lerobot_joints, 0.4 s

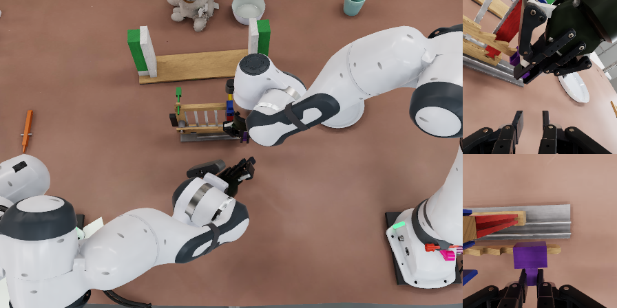R joints 46 19 13 -126 -1 147 58, 275 -34 77, -2 4 -100, 3 -100 -5, 15. L joints 36 -48 -122 -130 112 156 131, 197 -40 77, 76 -52 -40, -13 -71 69, 27. Camera -298 -1 1232, 41 1 -91, -1 -100 -1
{"right_j1.pos": 45.6, "right_j2.pos": 19.3, "right_j3.pos": 12.8, "right_j4.pos": -126.1, "right_j5.pos": -1.4, "right_j6.pos": 146.5, "right_j7.pos": 58.2, "right_grip.pos": 16, "left_j1.pos": 35.6, "left_j2.pos": -47.8, "left_j3.pos": -122.4, "left_j4.pos": -130.3, "left_j5.pos": 111.7, "left_j6.pos": 156.3, "left_j7.pos": 131.0, "left_grip.pos": 31}

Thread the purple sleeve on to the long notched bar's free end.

{"right_j1.pos": 48.4, "right_j2.pos": 24.2, "right_j3.pos": 12.7, "right_j4.pos": -117.7, "right_j5.pos": -3.1, "right_j6.pos": 143.0, "right_j7.pos": 61.7, "right_grip.pos": 0, "left_j1.pos": 35.6, "left_j2.pos": -47.8, "left_j3.pos": -122.4, "left_j4.pos": -130.3, "left_j5.pos": 111.7, "left_j6.pos": 156.3, "left_j7.pos": 131.0, "left_grip.pos": 32}
